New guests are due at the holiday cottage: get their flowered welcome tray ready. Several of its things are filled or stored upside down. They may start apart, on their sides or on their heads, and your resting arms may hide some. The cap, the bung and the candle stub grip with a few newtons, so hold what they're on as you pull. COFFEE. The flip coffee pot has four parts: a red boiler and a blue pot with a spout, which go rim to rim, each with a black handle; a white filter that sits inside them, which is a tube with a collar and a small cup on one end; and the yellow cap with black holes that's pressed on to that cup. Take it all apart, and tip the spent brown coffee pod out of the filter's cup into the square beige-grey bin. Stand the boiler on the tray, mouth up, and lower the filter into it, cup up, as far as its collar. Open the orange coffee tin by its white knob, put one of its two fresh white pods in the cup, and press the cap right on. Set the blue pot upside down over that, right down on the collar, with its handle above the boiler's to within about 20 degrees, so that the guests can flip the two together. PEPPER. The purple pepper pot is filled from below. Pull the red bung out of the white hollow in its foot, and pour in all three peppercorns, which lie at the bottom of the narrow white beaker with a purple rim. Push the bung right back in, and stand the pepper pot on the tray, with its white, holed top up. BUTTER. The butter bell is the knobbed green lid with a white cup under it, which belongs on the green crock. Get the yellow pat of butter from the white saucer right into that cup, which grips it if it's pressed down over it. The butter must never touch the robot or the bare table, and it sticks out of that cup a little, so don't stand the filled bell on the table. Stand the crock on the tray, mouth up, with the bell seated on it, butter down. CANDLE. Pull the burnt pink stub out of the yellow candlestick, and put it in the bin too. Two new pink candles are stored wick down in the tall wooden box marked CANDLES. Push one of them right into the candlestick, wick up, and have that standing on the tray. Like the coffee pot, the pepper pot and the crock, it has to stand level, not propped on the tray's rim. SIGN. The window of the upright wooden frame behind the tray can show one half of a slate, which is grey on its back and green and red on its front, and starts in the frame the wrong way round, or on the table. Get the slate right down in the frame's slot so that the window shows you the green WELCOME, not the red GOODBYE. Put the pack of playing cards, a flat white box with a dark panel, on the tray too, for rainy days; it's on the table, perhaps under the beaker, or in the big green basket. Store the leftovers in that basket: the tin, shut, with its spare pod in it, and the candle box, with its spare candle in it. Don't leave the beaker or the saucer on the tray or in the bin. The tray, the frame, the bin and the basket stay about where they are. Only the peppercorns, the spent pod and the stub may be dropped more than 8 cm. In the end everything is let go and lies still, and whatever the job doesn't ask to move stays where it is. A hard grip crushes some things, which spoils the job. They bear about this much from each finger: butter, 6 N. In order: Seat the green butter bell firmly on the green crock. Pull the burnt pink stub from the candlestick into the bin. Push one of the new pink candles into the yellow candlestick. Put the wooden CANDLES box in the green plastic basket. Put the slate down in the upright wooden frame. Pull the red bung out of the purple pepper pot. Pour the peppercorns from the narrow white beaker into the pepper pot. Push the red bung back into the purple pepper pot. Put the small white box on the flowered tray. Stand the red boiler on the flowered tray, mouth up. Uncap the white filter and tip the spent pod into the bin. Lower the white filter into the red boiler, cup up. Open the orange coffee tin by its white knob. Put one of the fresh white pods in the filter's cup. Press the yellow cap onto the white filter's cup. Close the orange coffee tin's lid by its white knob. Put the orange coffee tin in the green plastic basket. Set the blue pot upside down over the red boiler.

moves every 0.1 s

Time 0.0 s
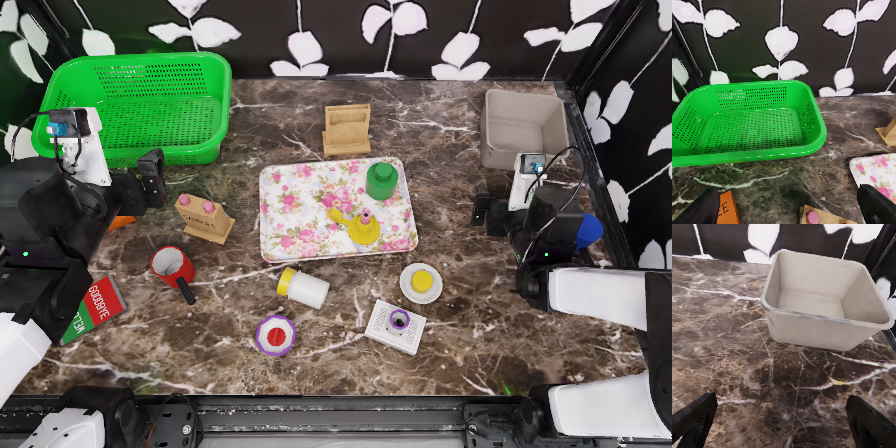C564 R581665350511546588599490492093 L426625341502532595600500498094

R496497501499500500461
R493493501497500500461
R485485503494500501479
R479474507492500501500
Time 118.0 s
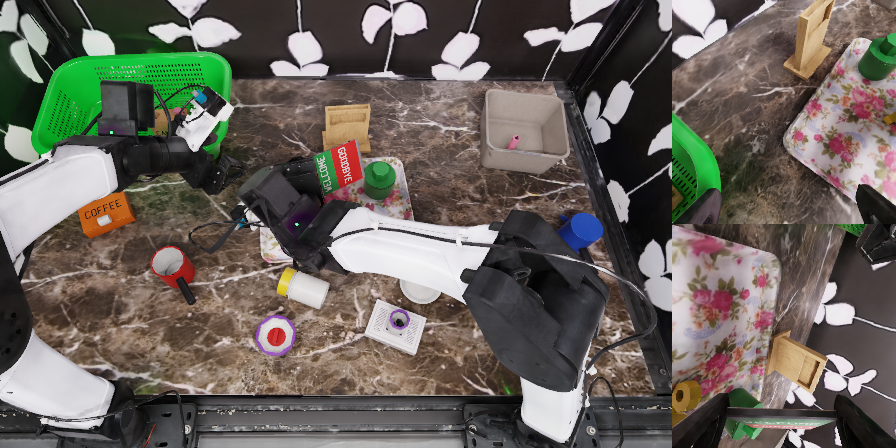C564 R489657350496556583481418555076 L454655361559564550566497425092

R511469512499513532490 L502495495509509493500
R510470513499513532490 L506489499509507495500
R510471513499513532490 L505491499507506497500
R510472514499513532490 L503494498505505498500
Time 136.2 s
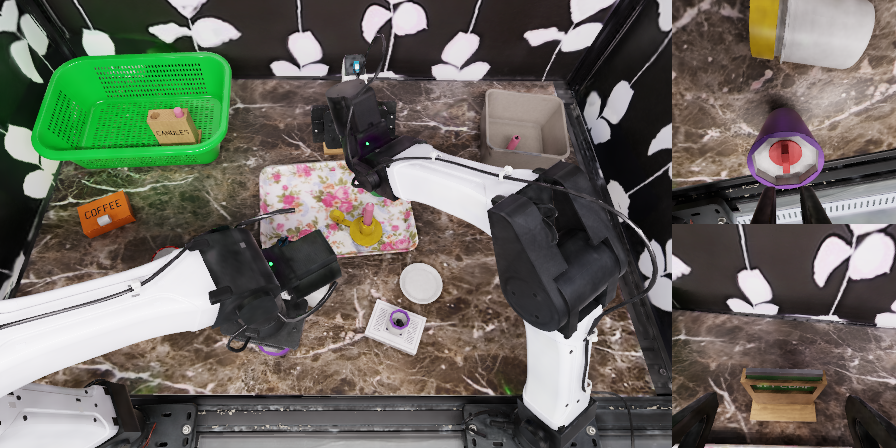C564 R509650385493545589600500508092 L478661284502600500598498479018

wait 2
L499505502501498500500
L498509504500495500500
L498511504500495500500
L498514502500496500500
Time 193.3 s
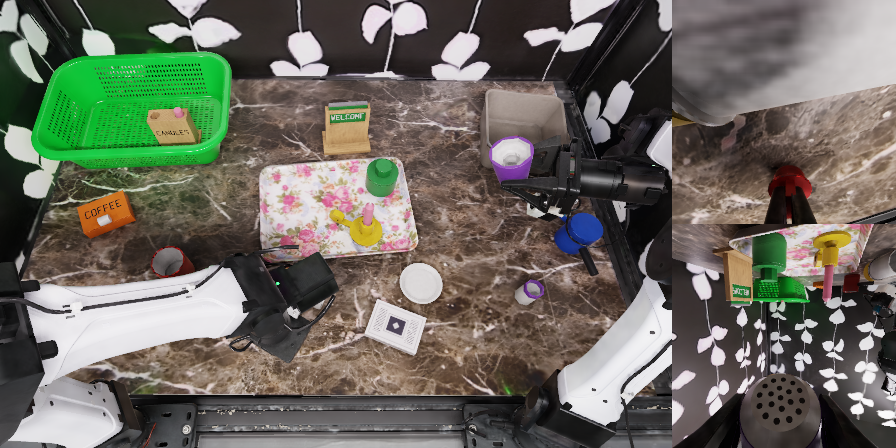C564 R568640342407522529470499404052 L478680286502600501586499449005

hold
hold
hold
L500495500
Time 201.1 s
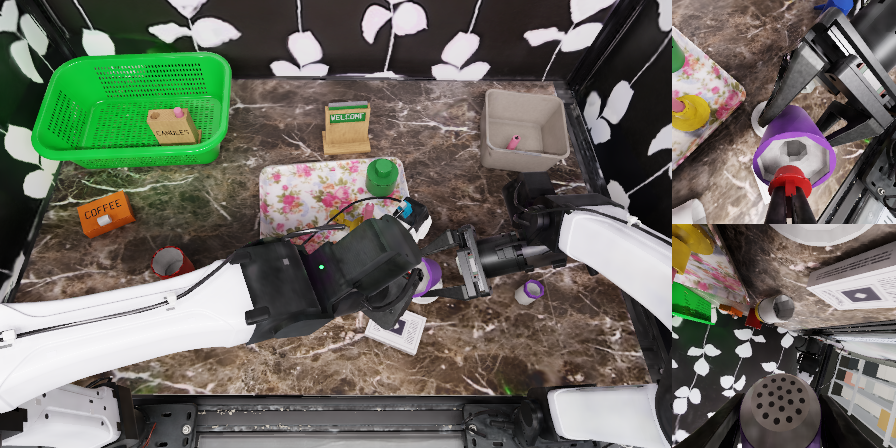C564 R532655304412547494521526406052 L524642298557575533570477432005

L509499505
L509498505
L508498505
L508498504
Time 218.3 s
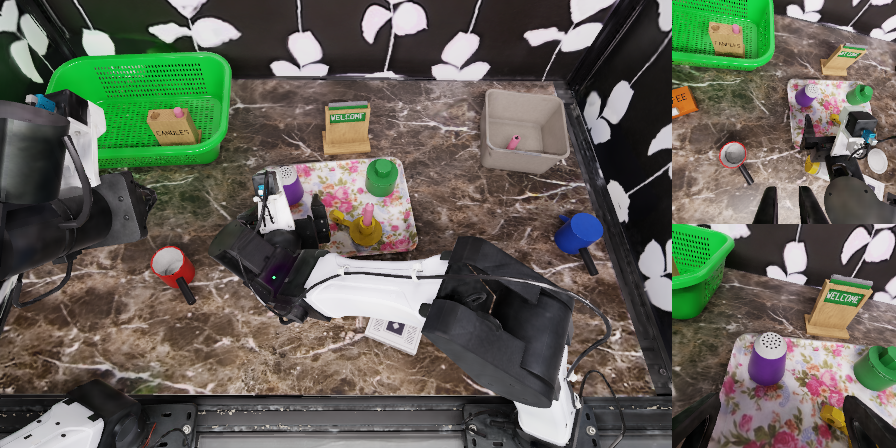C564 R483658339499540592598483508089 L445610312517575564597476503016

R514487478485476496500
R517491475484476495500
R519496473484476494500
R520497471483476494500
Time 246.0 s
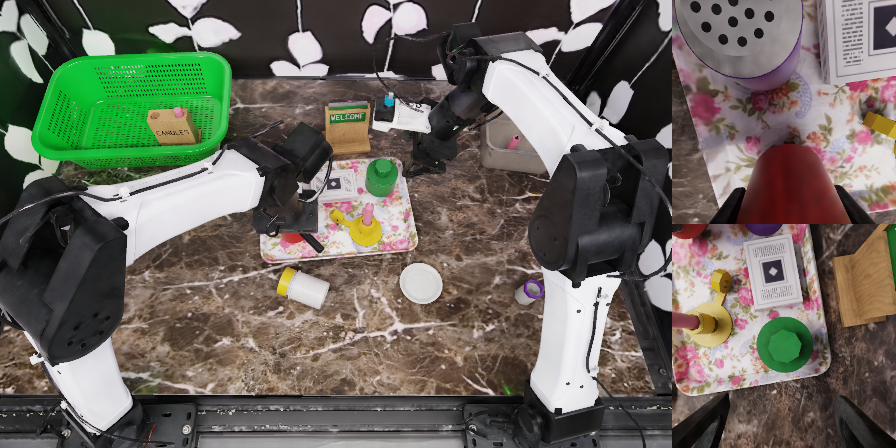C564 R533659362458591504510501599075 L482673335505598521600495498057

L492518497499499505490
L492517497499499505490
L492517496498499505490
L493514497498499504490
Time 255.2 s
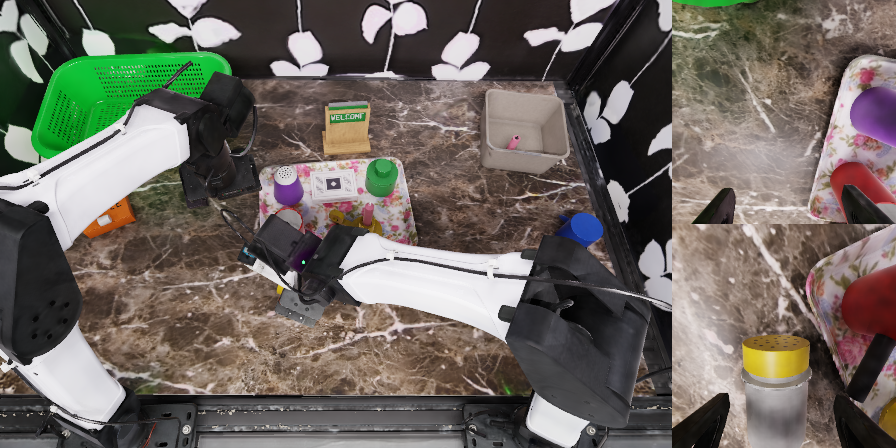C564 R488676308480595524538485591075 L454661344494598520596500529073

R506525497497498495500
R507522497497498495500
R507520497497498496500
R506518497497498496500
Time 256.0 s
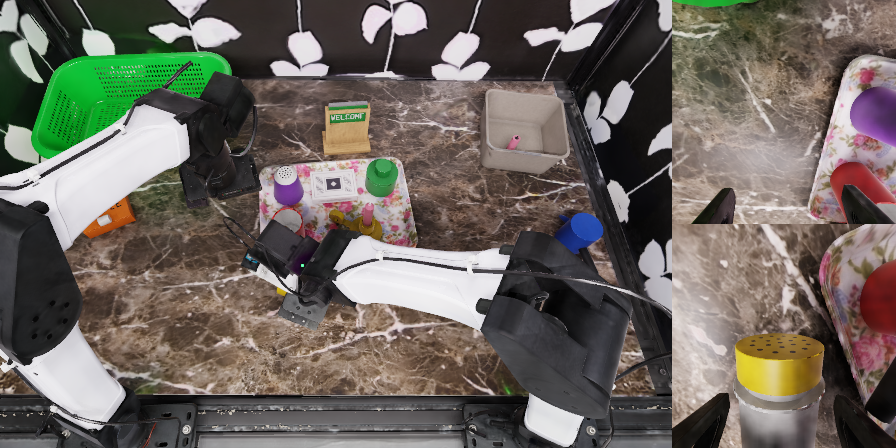C564 R489681307483596522536486592075 L454661344494598520596500529073

R502504498
hold
hold
R500499500500500500461
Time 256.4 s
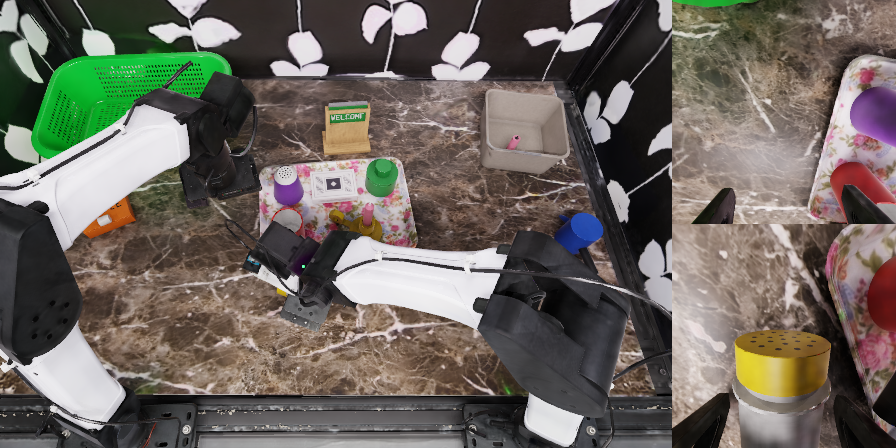C564 R490682307484596521535486592066 L454661344494598520596500529073

R499499500500500500461
R500499500500500500479
R500499500500500500488
R500499501500500500488
R500499500500500500488
R500496500
R500494500
R500488500
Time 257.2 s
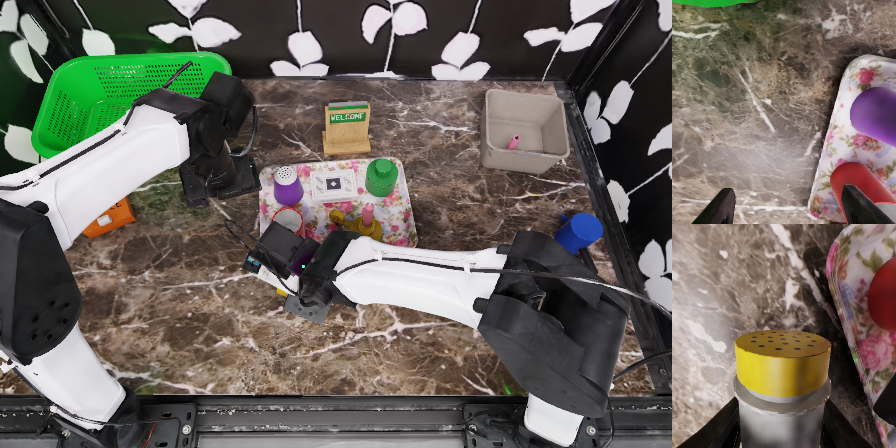C564 R490682307484596521535486593049 L454661344494598520596500529073

R500483500
R499474501
R498466502
R497469502502500503490
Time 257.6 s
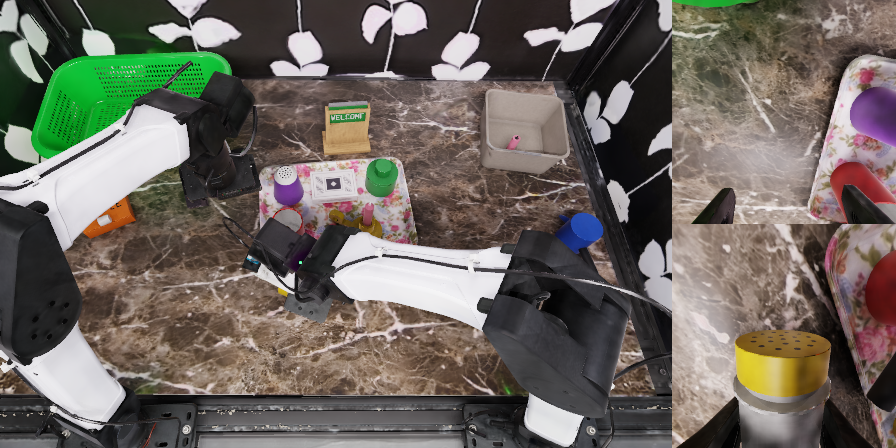C564 R490679306486597519535486593049 L454661344494598520596500529073

R497473502502500503490
R498480501502500503490
R497484502502500503490
R496484502502500503490
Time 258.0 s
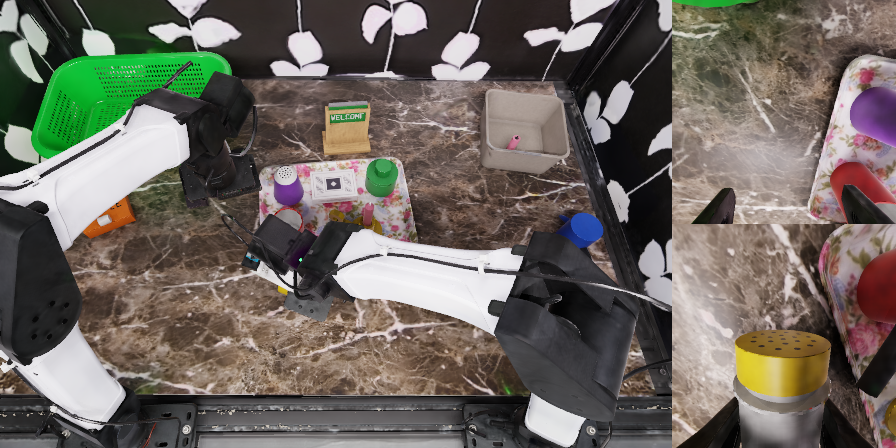C564 R491677306487597519535487593049 L454661344494598520596500529073

R496484503502500504490
R496485503502500503490
R496488503502500503490
R498494502
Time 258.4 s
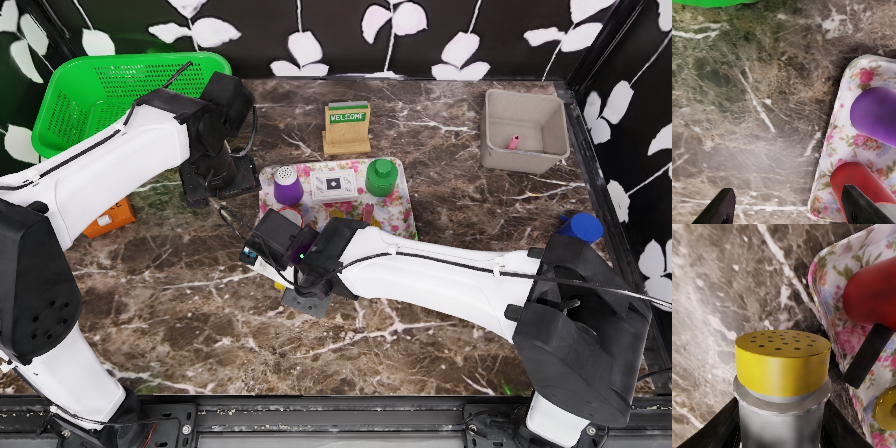C564 R490673307483596521535486593049 L454661344494598520596500529073

hold
R501502500
R501502500
R501502500
R501502500
hold
R501502500
R501502499
hold
R500502499
R500497500501499503490
R500493500501497506490
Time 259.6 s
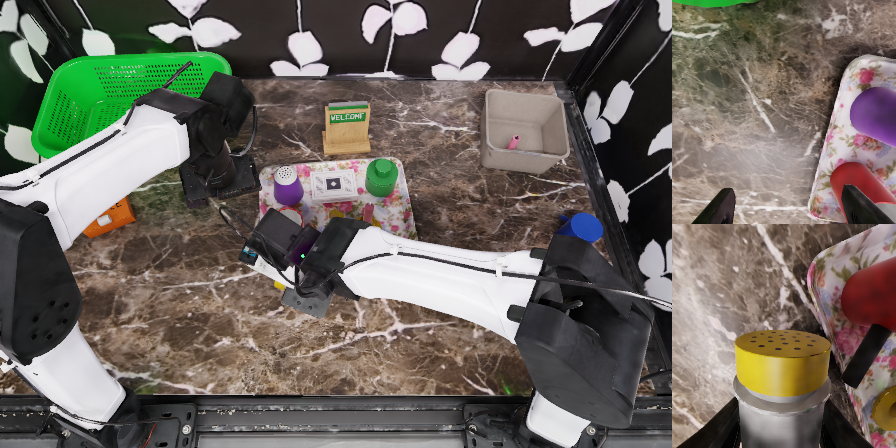C564 R490673307483596521535486593049 L454661344494598520596500529073

R499486501503494512490
R496478503505492517490
R493476504506489521490
R490475505507488524490
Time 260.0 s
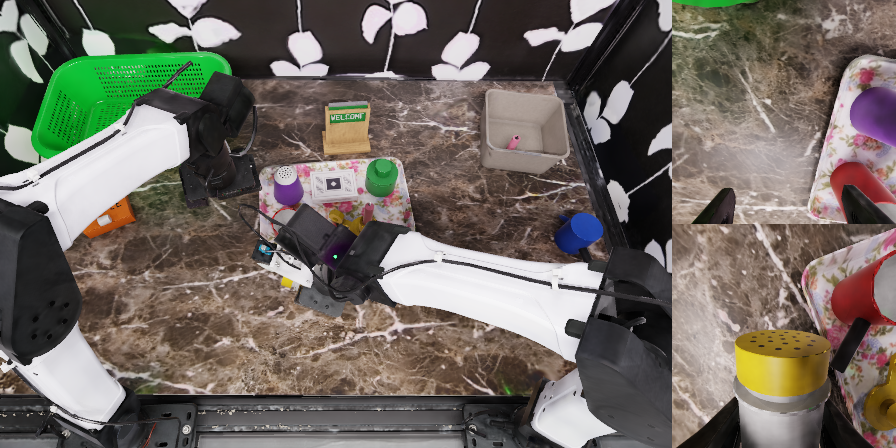C564 R492668307468592523531487594049 L454661344494598520596500529073

R488478505507486525490 L504493496500500498500
R487478505508486526490 L508485492500500497500
R485478505508485527490 L514475486499500494500
R484477505509485528490 L518468481498499493500
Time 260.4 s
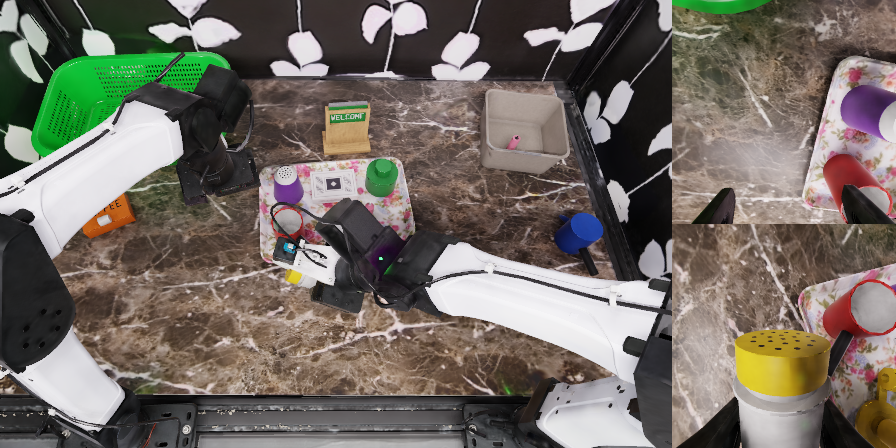C564 R494665308447582523524488596049 L455656343498598521595496529073

R483476505509484528490 L521467475496499491500
R483475504509484529490 L522470471495499491500
R483474503510483529490 L523475467493498490500
R484473502510483530490 L524477466493498490500
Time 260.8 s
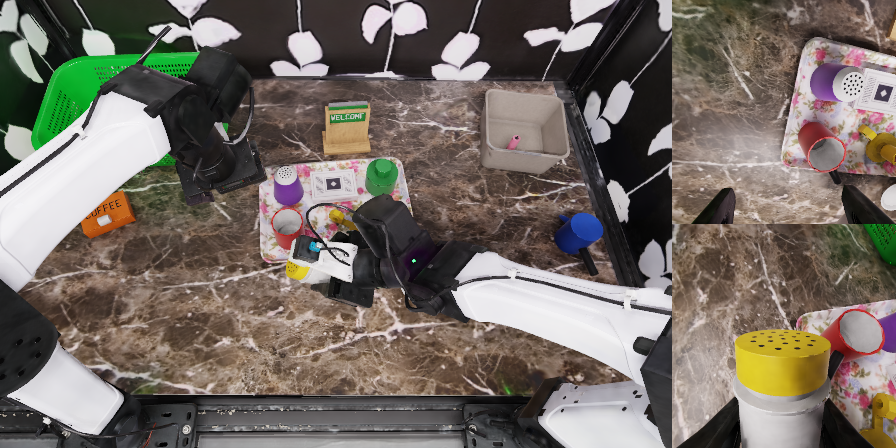C564 R493662309428567520516488598049 L462645336507598520594487530073

R485472501511483530490 L526480464493497489500
R485472501511483530490 L527481464493497488500
R486475501511483530490 L528483464493497487500
R488479500510483529490 L529485464492497486500
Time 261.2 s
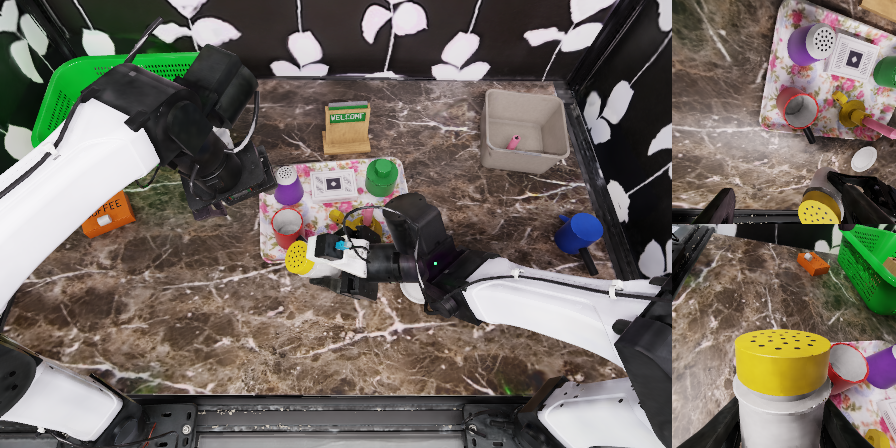C564 R492658311412545515509483598049 L469637326519597517592477532073

R490485498510483528490 L530489463492496486500
R491485497510483528490 L531493462492496486500
R491483497509487522490 L522500471492497491500
R493482496508489518490 L521506475493497492500
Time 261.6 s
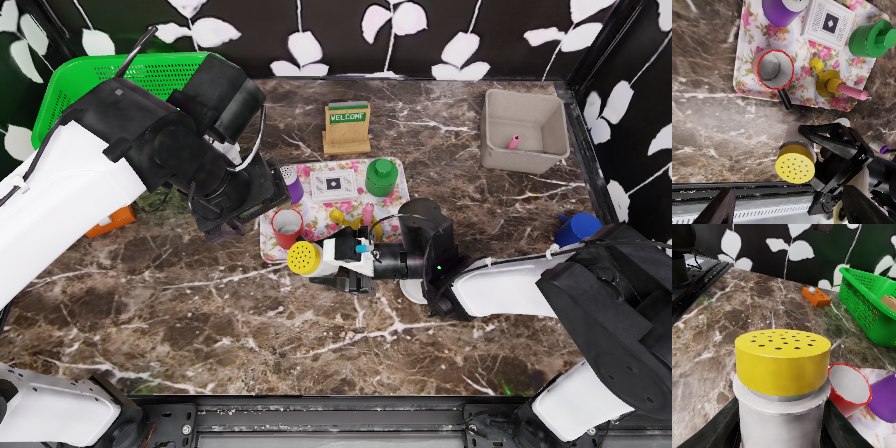C564 R491658311404525507502478598049 L477632317531594514587466535073

R495482496507491515490 L520510479494497492500
R497490496504493512490 L520511478494498492500
R499497497501495508490 L518508484496499493500
R499498496500496505490 L516508489497498493500
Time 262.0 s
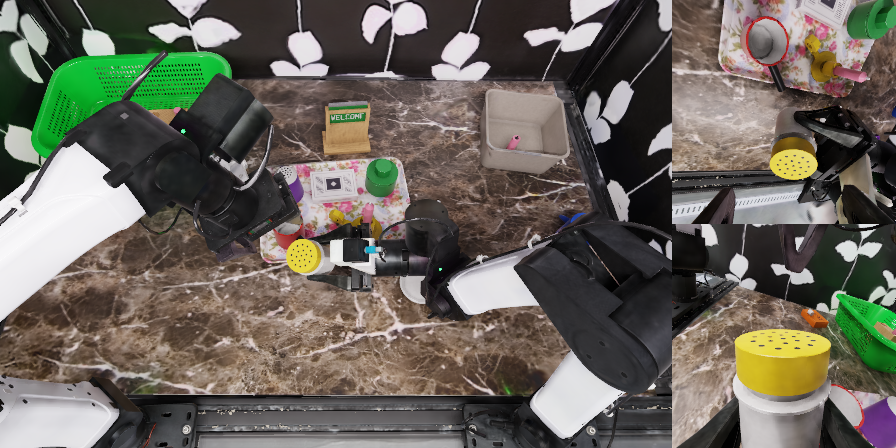C564 R490655311401515503499473596049 L481633311536592511584462538073

R499497497500497504490 L514511491497498495500
R499500497499498502490 L513512490497499496500
R499503498 L513511491498500496500
R500504498 L512510492498500496500
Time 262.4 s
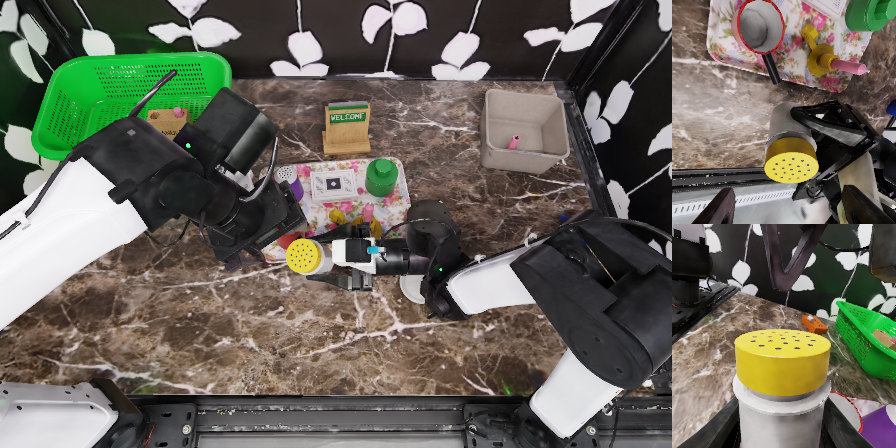C564 R490654311401513502498472596049 L483635309540591511582459540073

R500503499 L511510491498500496500
R500502499 L511510492498500496500
L510510493498500497500
L508509495498500498500
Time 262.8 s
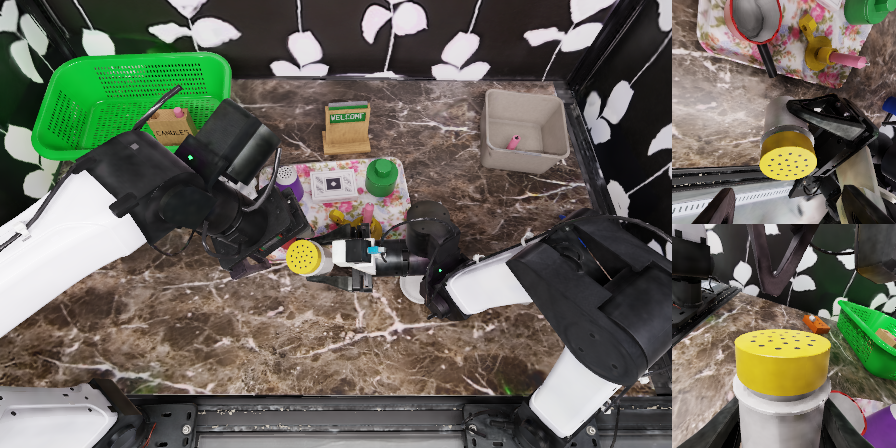C564 R490654310401512501498473596049 L485636307542590511581457541073

L506507496
L505507496
L504508496
L504508496
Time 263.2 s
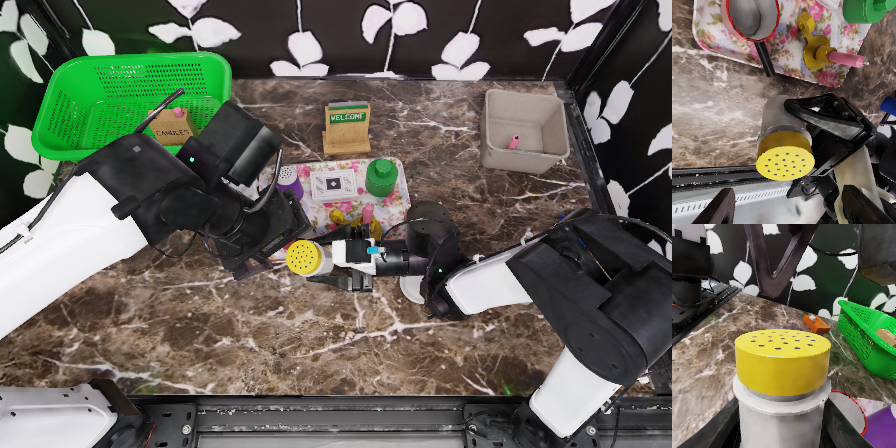C564 R490654310401512501498474596049 L486636307543590511580457541073

L503507497
L503504499
L502502500
L501502500
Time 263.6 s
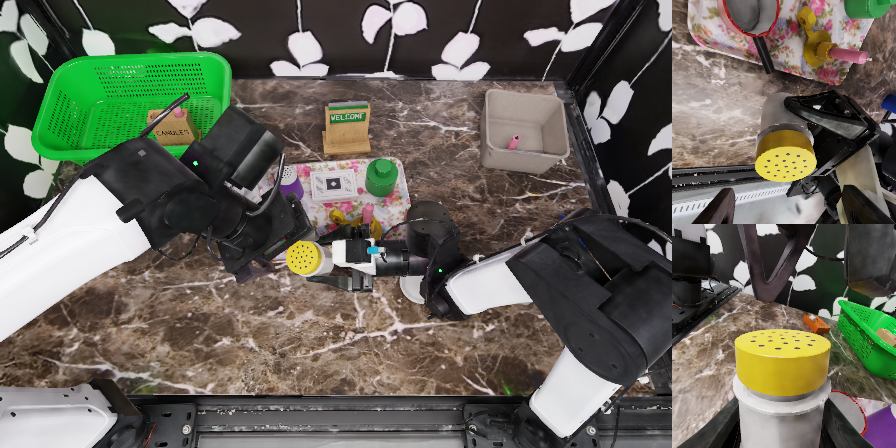C564 R490654310401512501498474596049 L487637306544589510580456541073

L500503500
L500503500
L500503500
L500502500
L500502500
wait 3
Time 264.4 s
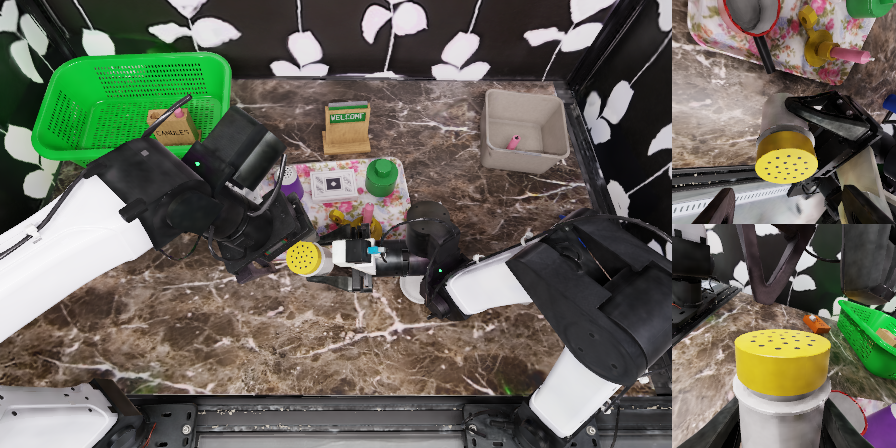C564 R490654310401512501498474596049 L487637306544590509580457541073

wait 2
L501506501
L503511502500500502500
L504512503
L505511504
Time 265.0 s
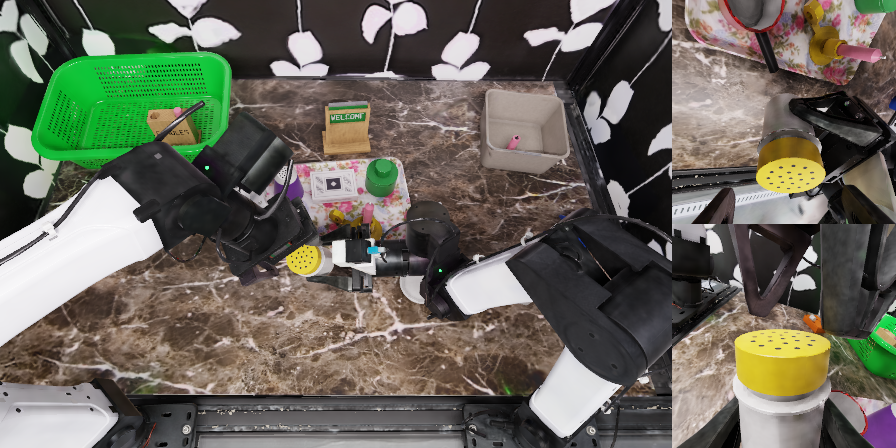C564 R490655310401513501498474596049 L488641306542590508581458541073

L504508504
L503508504
L503506504
L503507504
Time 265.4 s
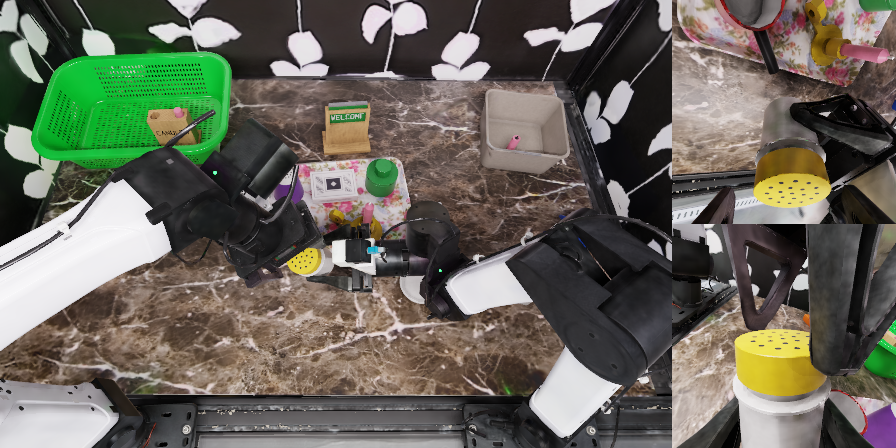C564 R490655310401513501498474596049 L489643306543590507581458541073

L504507504
L503507503
L502505504
L500502504
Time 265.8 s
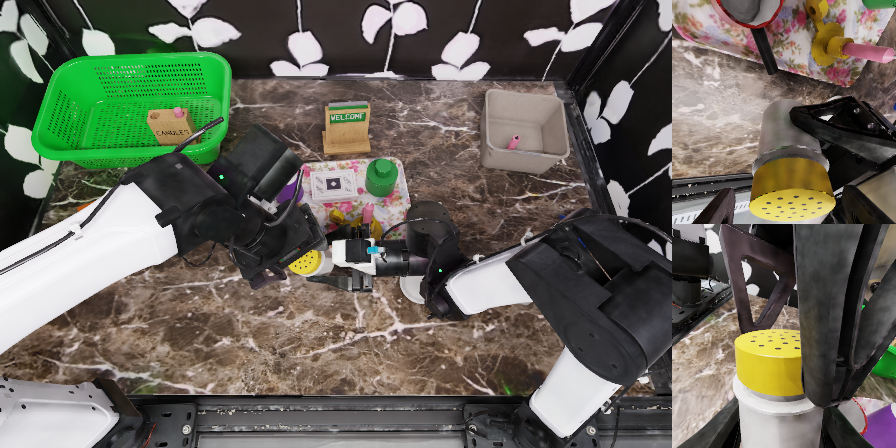C564 R490655310401513501498474596049 L490645306543590507581458541073

L500500504
L499500503
L499501503
L499501502
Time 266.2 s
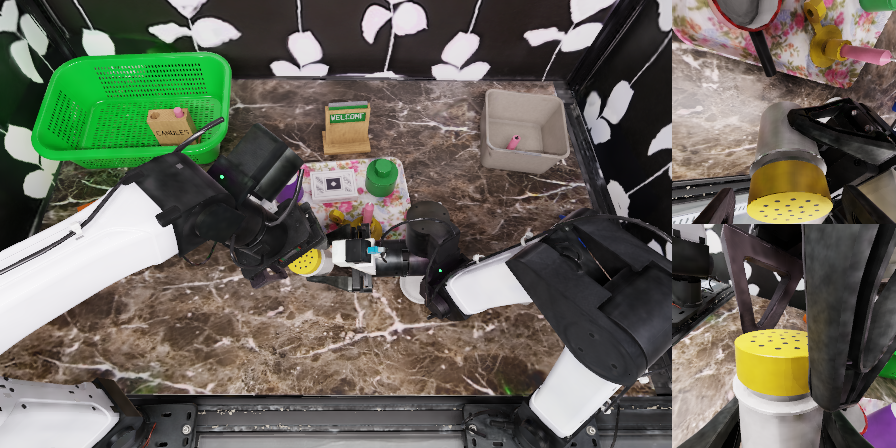C564 R490655310401513501498474596049 L490645307543590508581458541073

L499501502
hold
hold
hold
hold
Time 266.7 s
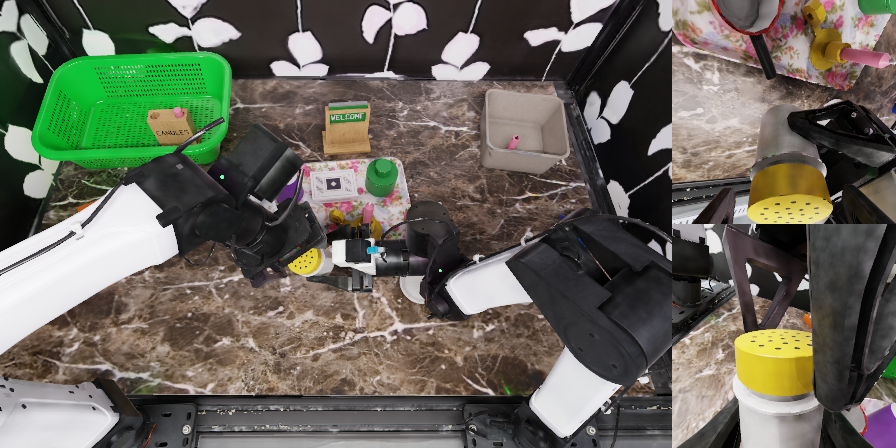C564 R490655310401513501498474596049 L490645307542590509581458541073

L500500500499500500463
L500500500499500500463
L500500499499500500480
L500499499500500500488
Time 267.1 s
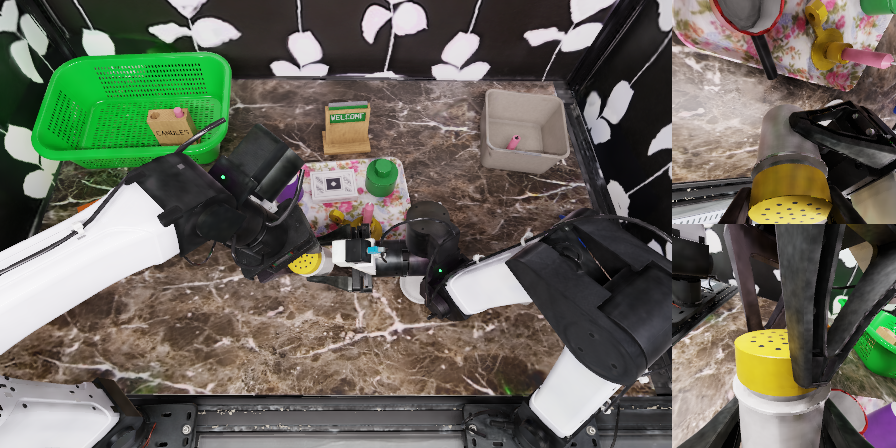C564 R490655310401513501498474597049 L490645307542590509581458541049

L500499499500500500488
L500499500500500500488
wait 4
R500501500 L499497500
R501503501 L499495499
R502505501 L498493498
R502507502 L497491498
R503509502 L496489499
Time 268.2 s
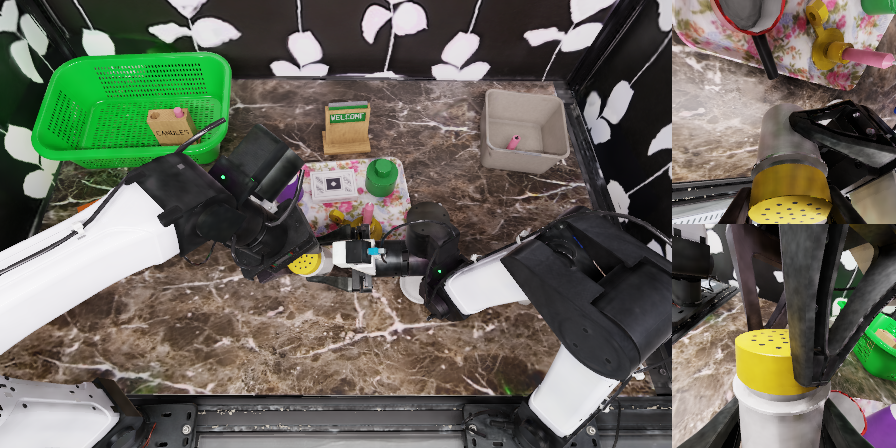C564 R490655310401512501498472596049 L490645307542591509581459541049

R504511503 L495486499
R505513503 L496484499
R506514504 L496483498
R505508503 L496486498
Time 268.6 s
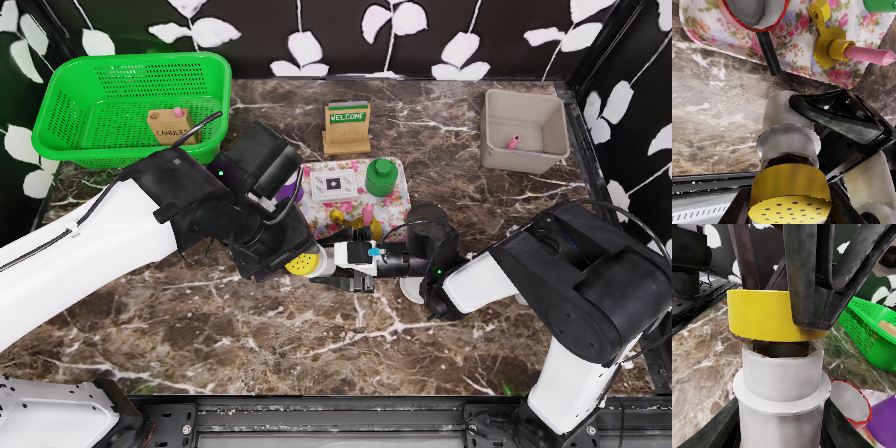C564 R491659312401513502498475597049 L489644306541591507582460542049

R503504502 L496485498
R503503501 L495483498503500498490
R503505501 L496481499503500497490
R502503500 L497482500503500497490
